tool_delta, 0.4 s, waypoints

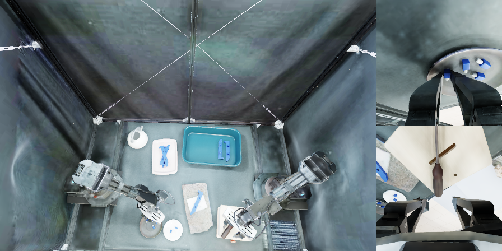R 210 1084 5, -24 93 -27, 74 -1 -67, 46. L -187 1240 64, -20 94 -29, 83 0 -56, 8. Camera 1258, 2 89 45, 100 -2 0

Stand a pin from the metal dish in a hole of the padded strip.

R500500500 L497500491500500500494
